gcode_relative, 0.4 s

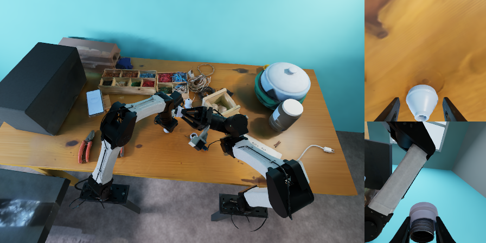R 239 -18 351, 6 97 25, -20 -23 95, 32. L 351 71 21, 0 0 -100, -56 -83 0, 55. Camera -133 -33 935, 50 3 -86, 8 -100 2

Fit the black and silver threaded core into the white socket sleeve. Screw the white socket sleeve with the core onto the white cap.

T1 G91 G1 X0.0 Y0.0 Z0.0 A0.0 B0.0 C0.0 S27.2
T2 G91 G1 X-0.9 Y0.8 Z-0.5 A0.0 B0.0 C0.0 S55.7
